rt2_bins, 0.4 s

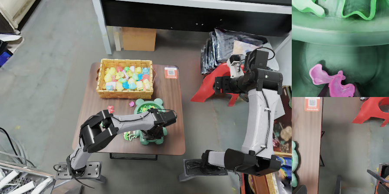R 280 -355 314, 48 0 -88, -2 -100 -1, 92. L 158 -51 23, 0 0 -100, 8 -100 0, 30. Camera -120 9 933, 49 -3 -87, -3 -100 2

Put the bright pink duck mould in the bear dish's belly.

0 128 128 128 128 128 128 0 128 128 128 129 129 128 129
